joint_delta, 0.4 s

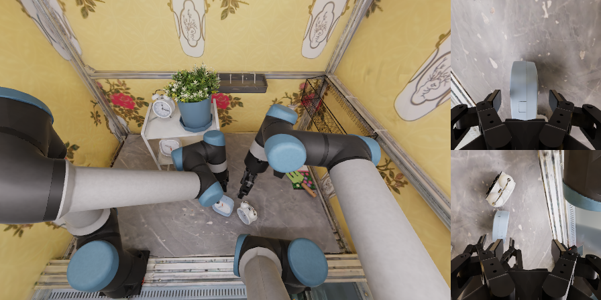R joints -188 -122 125 -75 -74 -262, 211 -131 264, -26 31 -91, -90 27 34, 65. L joints -241 -81 122 -125 -108 -124, 263 -54 102, -31 -7 -95, 86 -45 -25, 64. Camera -65 -63 799, 65 -2 -76, -2 -100 1

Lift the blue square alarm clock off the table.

R500500500500500500499 L494516518466496494460
